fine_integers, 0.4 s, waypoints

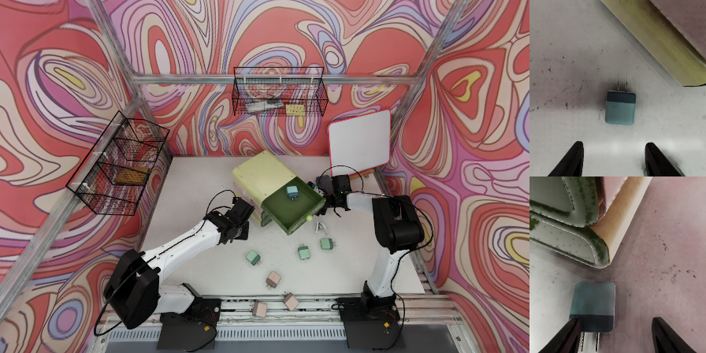R 413 -146 40, 34 67 -66, 90 -44 1, 57. L 256 158 100, 44 0 -90, -8 -100 -3, 51. Camera -129 53 883, 64 0 -77, -1 -100 0
41336,-14607,3995,-21438,-13392,-9850,5741,25630,15776,10002,-30422,1294,-7064,5054

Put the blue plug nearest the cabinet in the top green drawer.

41333,-14598,4006,-21430,-13392,-9853,5754,26408,15517,6187,-30859,1866,-6476,5042
